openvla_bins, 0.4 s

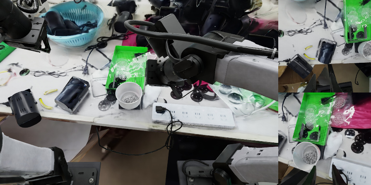R 48 -46 533, -22 4 97, 97 3 22, 25. L -258 -117 468, 5 27 96, 99 13 -9, 21. Camera 565, 0 -59 -81

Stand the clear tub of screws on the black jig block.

128 128 128 128 128 129 71 128 128 128 128 128 128 61
